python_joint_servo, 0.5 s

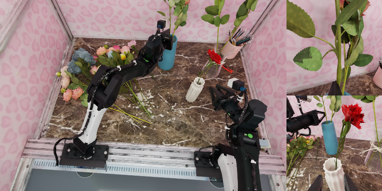R joints -12 30 21 -2 -37 0, 257 -253 234, 89 44 -15, 42 -90 -14, 32. L joints -36 129 98 34 -12 -8, 558 -55 256, 92 -40 3, -40 -91 14, 0. Camera -122 28 871, 46 3 -89, 6 -100 0
right.servo_j([-0.204, 0.516, 0.358, -0.034, -0.650, 0.005])
right.gripper.move(0.032)
left.servo_j([-0.623, 2.256, 1.704, 0.588, -0.214, -0.135])
left.gripper.move(0.000)

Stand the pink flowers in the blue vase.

left.servo_j([-0.622, 2.255, 1.705, 0.575, -0.209, -0.134])
left.gripper.move(0.032)
